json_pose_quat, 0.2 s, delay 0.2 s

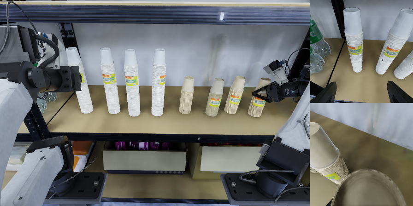R 357 -405 103, 72 51 -47, 57 -82 0, 51. L 213 300 221, 92 7 -39, 8 -100 0, 78. Camera -252 26 430, 84 0 -53, 1 -100 1
{"right": {"position": [0.357, -0.405, 0.103], "rotation": [0.157, -0.818, -0.257, -0.490], "gripper": 0.051}, "left": {"position": [0.213, 0.300, 0.221], "rotation": [0.021, -0.832, -0.034, -0.553], "gripper": 0.078}}

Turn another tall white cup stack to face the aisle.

{"right": {"position": [0.363, -0.413, 0.101], "rotation": [0.155, -0.809, -0.267, -0.500], "gripper": 0.078}}
